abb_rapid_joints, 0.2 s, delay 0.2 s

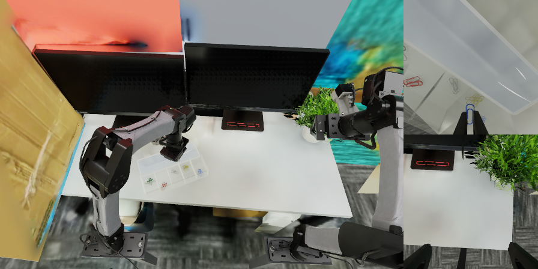R joints -13 78 100 -84 -5 -12, 284 -353 321, 47 0 -88, 1 -100 1, 92. L joints -31 113 86 -66 1 -94, 308 125 75, -4 2 -100, 89 -46 -4, 8. Camera -100 22 838, 57 1 -82, 3 -100 1
T_ROB_R: MoveAbsJ [-12.6,77.6,99.6,-83.5,-5.2,-11.9], vmax, fine, tool0;
T_ROB_R: g_MoveTo 92.0;
T_ROB_L: MoveAbsJ [-31.3,112.5,86.3,-65.6,1.0,-93.7], vmax, fine, tool0;
T_ROB_L: g_MoveTo 8.5;

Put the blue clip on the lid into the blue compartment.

T_ROB_L: MoveAbsJ [-40.8,114.9,93.5,-69.1,0.9,-88.7], vmax, fine, tool0;
T_ROB_L: g_MoveTo 4.2;
